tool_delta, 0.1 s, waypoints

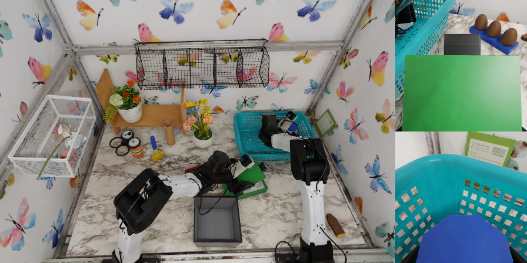R 445 823 709, 81 33 48, 52 -1 -86, 72. L 185 775 428, 87 43 23, 27 -3 -96, 78. Camera 886, -1 76 65, 100 1 0

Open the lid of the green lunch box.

R501500500500499499499 L516498498500506502459
